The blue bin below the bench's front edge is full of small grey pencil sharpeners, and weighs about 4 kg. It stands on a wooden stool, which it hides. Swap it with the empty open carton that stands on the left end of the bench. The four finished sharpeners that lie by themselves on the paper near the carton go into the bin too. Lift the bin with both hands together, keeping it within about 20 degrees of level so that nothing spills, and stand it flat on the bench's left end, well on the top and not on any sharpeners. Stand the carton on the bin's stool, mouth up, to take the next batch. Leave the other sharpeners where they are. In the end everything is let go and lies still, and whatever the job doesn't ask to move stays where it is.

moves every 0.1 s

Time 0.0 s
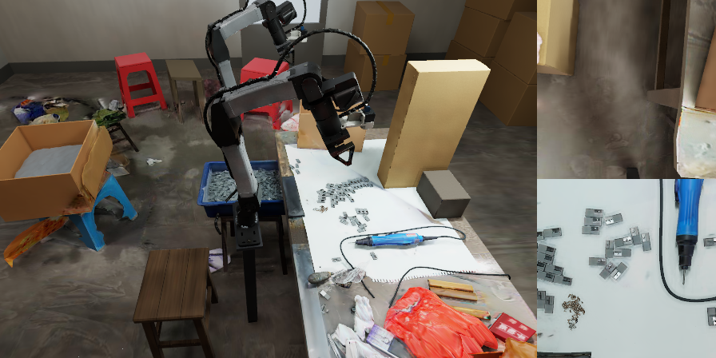C540 R555636441544589507515500401093 L524637615545589507518499402093

R496505512503501501493 L502503489500507499500
R492510524506501501493 L504507477500513499500
R489514534508502502490 L507510465500521497491
R488511537510503500493 L509507458500525495491
R490508536511505498490 L510504457500526493490
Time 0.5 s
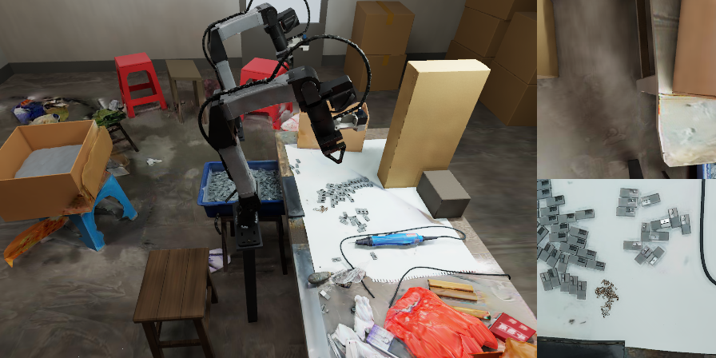C540 R550643451539591513516507402079 L525643605543590498498499400084

R491508536511506498493 L511504456499527492494
R492508537512506498490 L512505456499527492492
R493508537512506499493 L512505456498528492494
R494509536512507499490 L512504456498528492492
R494508537512507499493 L512504455497528492494
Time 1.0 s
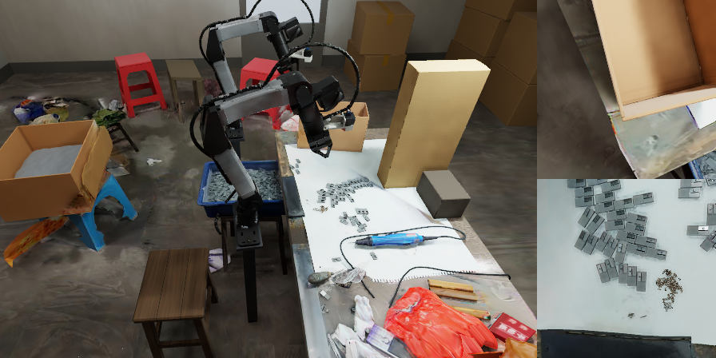C540 R545649466537590522513519403063 L528647588543589482464499407071

R494508538512507498490 L512505454497528493492
R494507537512507498493 L512506454496528493494
R495507537513507498490 L513508454496528494492
R496507536513508498493 L512510454496528495495
R496507537513508497490 L512510453496528496492
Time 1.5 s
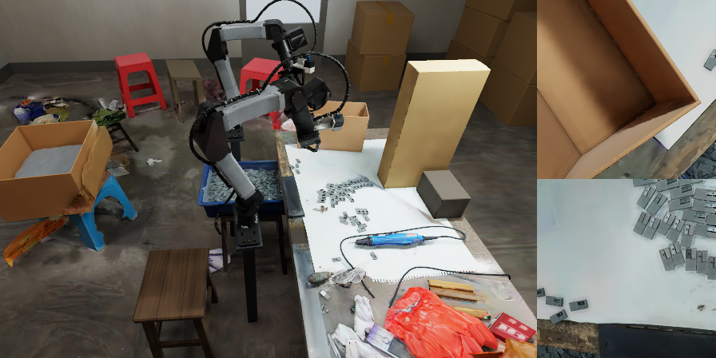C540 R539655481535588532510531405047 L531652571537587467435499424059

R496507538513507497493 L511509453495529496494
R501501526510507496500 L511508455495527496492
R506495514508506496500 L509506460495524496495
R509491505505506496500 L508502465495521495500
R507492502503504496500 L506497476495515495500
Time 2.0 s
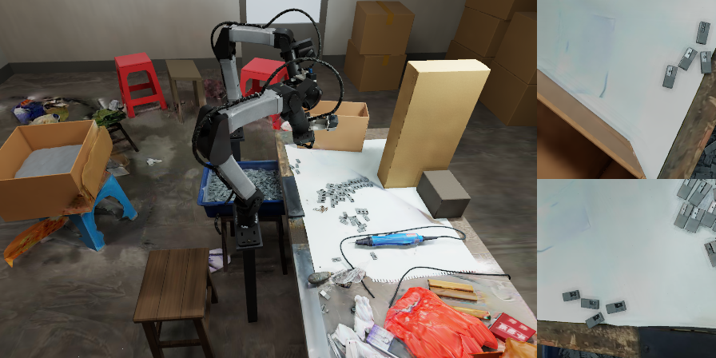C540 R538658489536585538506539408042 L534658558526586456416498446051

R505493501502503496500 L506495479495513496494
R505494500502502496500 L506494480495511496494
R504494500502501497500 L506495479495511497500
R502496500 L505494481495510497500
L505493483495509497500
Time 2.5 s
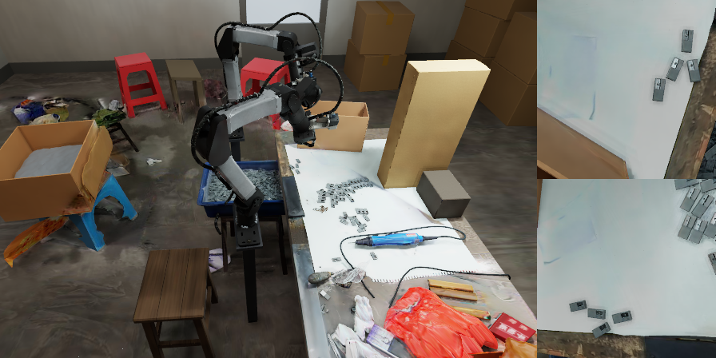C540 R539656489539583539505540409042 L535659553522585452410498456045

L505493483495509497500
L504493483495509497500
L504494483496508497500
L503493486496506498500
L503492489496505498500
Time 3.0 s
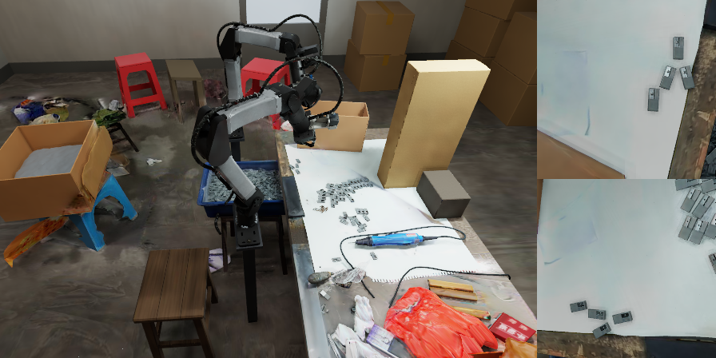C540 R539656489539583539505540409042 L535660550519584450407498462045

L504491492496504498500
L503492493496503498500
L502492493496502499500
L502492493496502499500
L502493494497502499500
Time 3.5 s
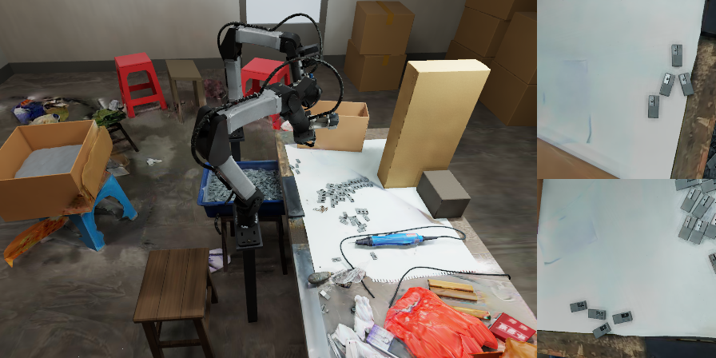C540 R539656489539583539505540409042 L536658548519583448407499464045

L501496496
L500499498
hold
hold
hold
L499502510500505500500
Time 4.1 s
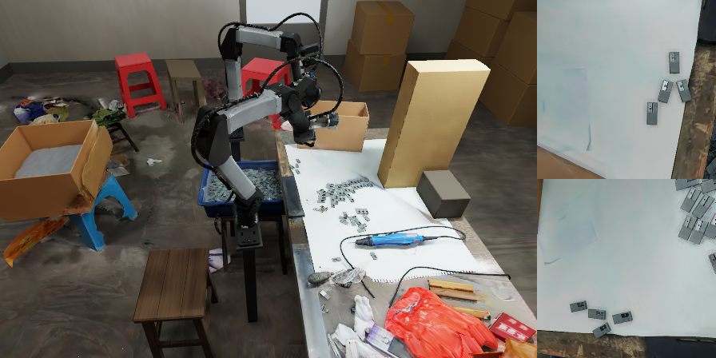C540 R539656489539583539505540409042 L536658548518582446406498466045

L498503521500511500500
L496505531500517500500
L494506539500520501500
L489506536500522502500
L485506530500521502500
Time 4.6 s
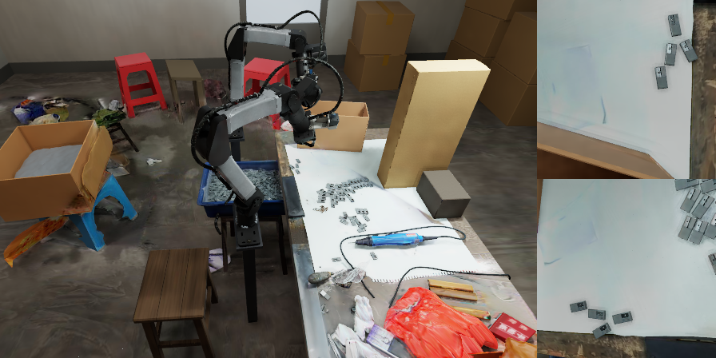C540 R539656489539583539505540409042 L538659560510582444402500483045

L483505524500519502500
L483503515499514503500
L486501513499512503500
L487501512499510503500
L488502513499508504500
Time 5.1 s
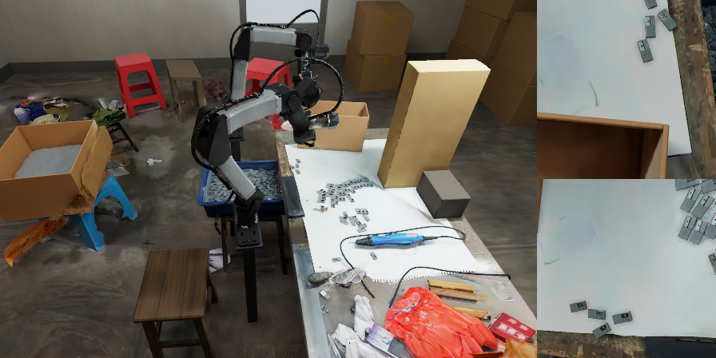C540 R539656489539583539505540409042 L537660566502582443400503499045

L488502513499507504500
L489502511499506505500
L489501511499506505500
L489501511500505505500
L489501509500504505500
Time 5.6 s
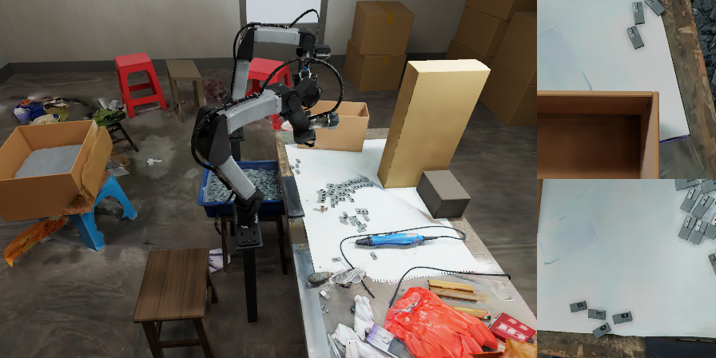C540 R539656489539583539505540409042 L537661569498582443400503507045

L488501507500502505500
L489501505500501505500
L490502504500500506500
L490502504500499506500
L490502504500499506500
